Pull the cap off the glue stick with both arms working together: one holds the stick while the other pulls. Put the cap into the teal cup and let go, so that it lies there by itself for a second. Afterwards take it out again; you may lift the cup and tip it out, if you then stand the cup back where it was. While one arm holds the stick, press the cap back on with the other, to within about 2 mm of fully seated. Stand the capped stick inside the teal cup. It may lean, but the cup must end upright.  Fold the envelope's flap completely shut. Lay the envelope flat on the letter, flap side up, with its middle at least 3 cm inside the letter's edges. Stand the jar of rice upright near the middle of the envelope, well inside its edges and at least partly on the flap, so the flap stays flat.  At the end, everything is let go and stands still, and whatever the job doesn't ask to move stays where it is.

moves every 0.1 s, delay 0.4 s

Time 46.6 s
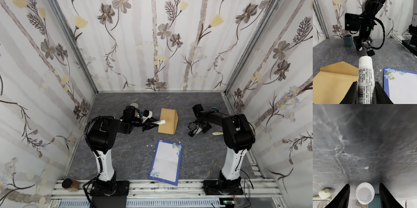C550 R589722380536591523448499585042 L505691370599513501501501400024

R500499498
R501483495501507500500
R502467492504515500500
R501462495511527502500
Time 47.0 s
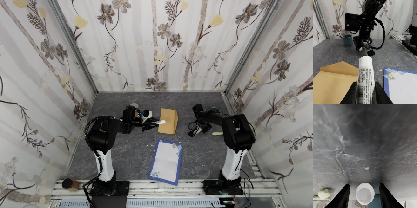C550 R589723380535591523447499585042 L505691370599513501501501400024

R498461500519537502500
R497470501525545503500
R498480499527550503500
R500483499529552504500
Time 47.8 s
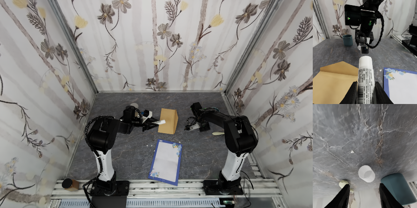C550 R587714377542588523490479597042 L505691370599513501501501400024

R499483502540551507500
R499483502541550508500
R499484501542549508500
R499485500543548509500
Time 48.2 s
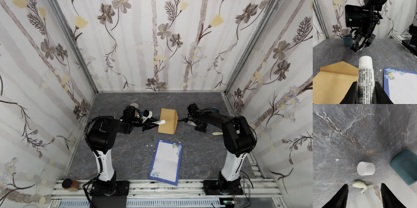C550 R586712376549583525537454581047 L505691370599513501501501400024

R499486499544547509500
R499487499545546510505
R500487499546545510505
R500488500547543511500
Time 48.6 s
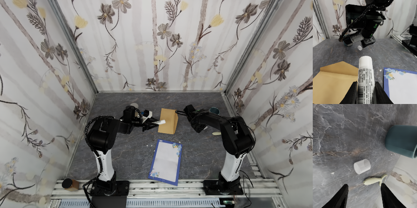C550 R584710376555578529569437536047 L505691370599513501501501400024

R501489500548542511500
R501490500549541513500
R501490502551539513500
R499493505547533513500
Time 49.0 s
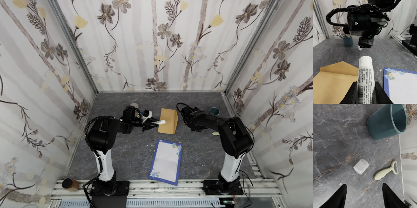C550 R582708375560572534580443480051 L505691370599513501501501400024

R497494507542527512500
R502501505530519507500
R508508502520513502500
R509507501512509498500
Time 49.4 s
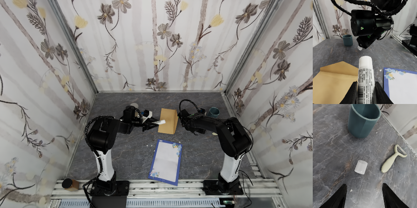C550 R581707374565566538569471434051 L505691370599513501501501400024

R507503502508506497500
R505497504507504496500
R504494504506503496500
R504494504505502496500
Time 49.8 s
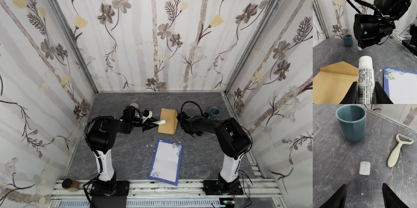C550 R581710374565562543557496418051 L505691370599513501501501400024

R505494503504502496500
R505494503504502495500
R504494503504501495500
R504494503504501495500
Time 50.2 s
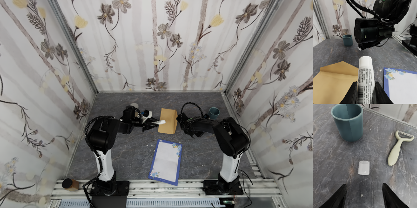C550 R581711374566562542555499416051 L505691370599513501501501400024

R505494503504501495500
R505494503504502495500
R505494503504502495500
R505494502504501495500
R505495502503501495500
R505495502503501495500
R505494502503501495500
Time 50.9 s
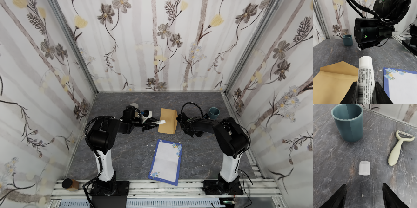C550 R581711375566562543555500416051 L505691370599513501501501400024

R505494502503501495500
R505494502503501495500
R505494502503501495500
R505494502503501495500
R504495502503501496500
R503497502502501497500
R502499501
hold
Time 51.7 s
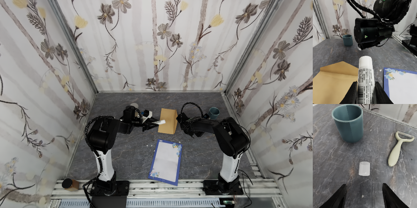C550 R581710375567561543555500416051 L505691370599513501501501400024

hold
hold
R504507509502502501500
R508514517504503502500
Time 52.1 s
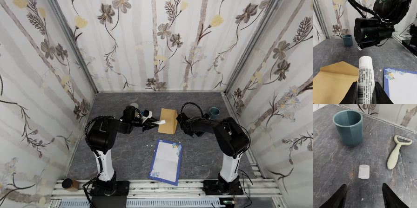C550 R582709375569558544554500416051 L505691370599513501501501400024

R512520520503503502505
R516522520503503502505
R514520516502502501500
R512520511
R511519505499500500500
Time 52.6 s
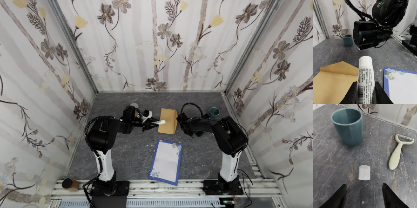C550 R584712377569558543553500415052 L505691370599513501501501400024

R511518502498500500500
R507511502
R503506502
R500503502
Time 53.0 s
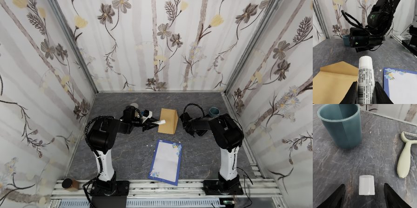C550 R589719380571557541549501413056 L505691370599513501501501400024

R500502501
R500502501
R500503500498499501493
R500503500498499501493
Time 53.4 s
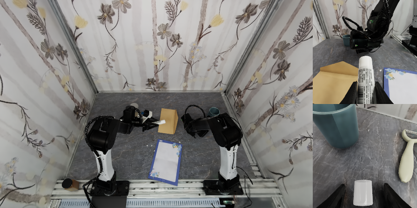C550 R591722381572557540549500413056 L505691370599513501501501400024

R500503500498499501495
R500503500
R500503500
R500503500
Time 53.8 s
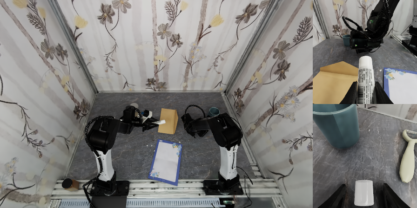C550 R591722381572557541549500413051 L505691370599513501501501400024

R500502500499500501492
R499502500500500501492
R499502500500500501495
R499502500
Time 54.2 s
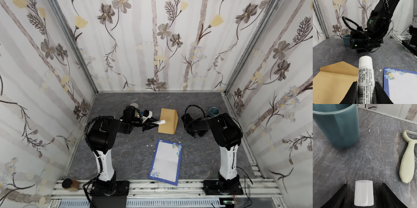C550 R591722381572557540550499413049 L505691370599513501501501400024

R499502500
R499502500
R499502500500500501460
R499502499499500501460
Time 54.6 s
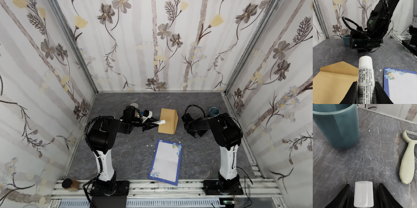C550 R591722381572557540549499413041 L505691370599513501501501400024

R499501500500500501478
R499501499500500501478
R499501499500500501478
hold
hold
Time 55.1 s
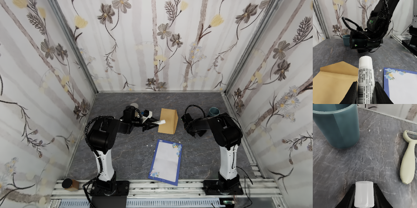C550 R591722381572557540549499413024 L505691370599513501501501400024

R495491493491496501490
R492481487482492500490
R482474487474482503490
R473468492470474507490
R466467496469465510490
R462470496468458511490
R459477492469452511490
R456480491471448511490
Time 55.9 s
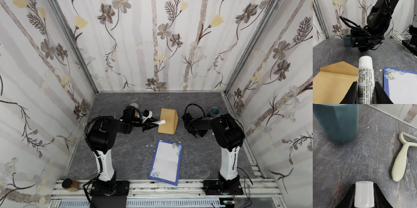C550 R590720378568564536556486418023 L505691370599513501501501400024

R454480492475445512490
R453478493479443512490
R453475494485441513490
R452473495489440514490
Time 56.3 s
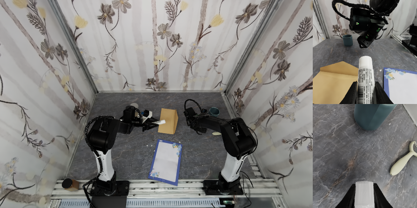C550 R582713375548581535583472451023 L505691370599513501501501400024

R453472495494439515490
R454472495498439515490
R454471495503439515490
R454469494507439516490
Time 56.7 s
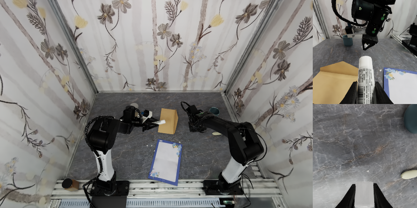C550 R570710371521593532597476506023 L505691370599513501501501400024

R455469494512439517490 L497507490486498503490
R456469494515439518490 L494514480473495505490
R456470493520440518490 L491518467463493507490
R456470491523441519490 L489519461460492508490
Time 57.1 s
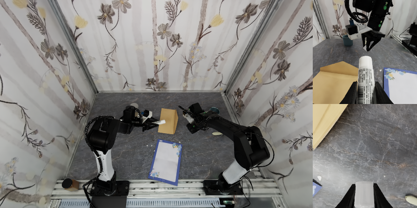C550 R560706369492596528581490558023 L505691370599513501501501400024

R456469490527442520490 L491514466464491506490
R457466492530444521490 L494511472469491505490
R457465493534446522490 L504508479478494504490
R458465493536449523490 L513506483485498503490
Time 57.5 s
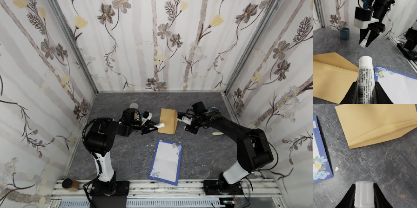C550 R551702367465591524540491591023 L503694364599517501505479402024

R464474494531459520490 L514504489492500502490
R470482495525469518490 L508502495496500501490
R469485494516480513490
R465487492510487510490
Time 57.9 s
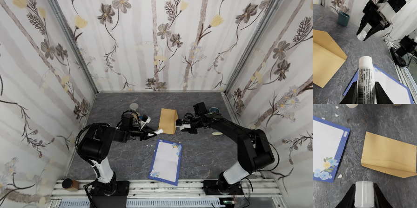C550 R541698364441579518494473596023 L501697354598522502513453413024

R462489488506490508490
R460492482503490507490
R473493487500494506490
R484493493500497505490
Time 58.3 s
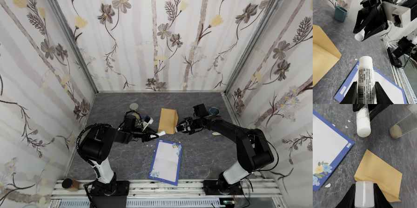C550 R535697363428568516473453584023 L504698352597523500512448416024

R491492498500499505490
R493492498500499505490
R493492498500498504490
R493491498500498504490
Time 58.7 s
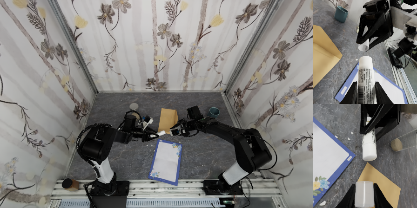C550 R526696359425565512468449580023 L504698353597523501513448416024

R493491498500498504490
R493491498500498504490
R493491498500498504490
R493491498500498504490
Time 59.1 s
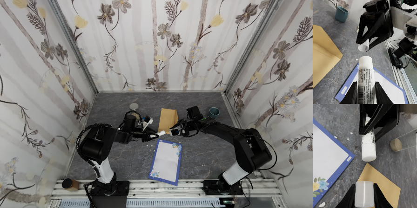C550 R525697359425565512468449580023 L504698353597523501513448416024

R493491498500498504490
R493492498500498504490
R493492498500498504490
R494493499500498503490
R495494499500499503490
R496494499
R496494499
R496494499
R496495499
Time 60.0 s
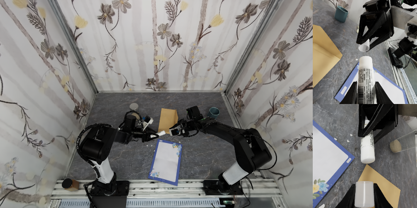C550 R525696359424564511469449580024 L504698353597523501513448416024

R496495499
R496495499
R496495499
R496495499
R497495499
R498496500
R499496500
R499497501
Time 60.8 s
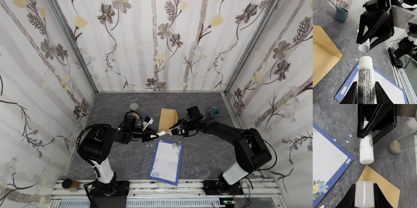C550 R524696359423563511469449580024 L504698353597523501513448416024

R495497500
R491497499501500499490
R488497499
R488497501
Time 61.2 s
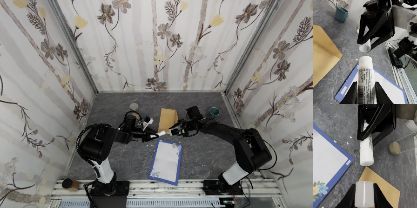C550 R524695359423563511469449580024 L504698353597523501513448416024

R494497506502502498490
R498497508502503498490
R498499508502503498490
R496501506502503498490
R493501506502502498490
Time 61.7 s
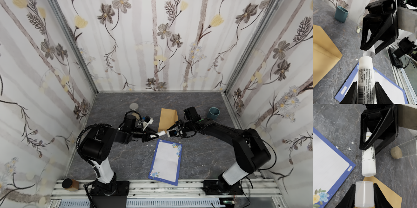C550 R520695356422562508467449580024 L504698353597523501513448416024

R492502505502502498490
R489502503
R487501501
R484501499
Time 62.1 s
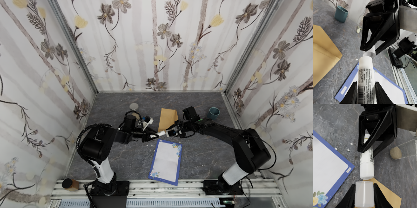C550 R519694356422563509468449580024 L504698352597523501513448416024

R483502499 L499500502
R479499494500499501490 L502495505504500499490
R476495488499495504490 L506490507507500498490
R474491483499491506490 L509485509510501497490
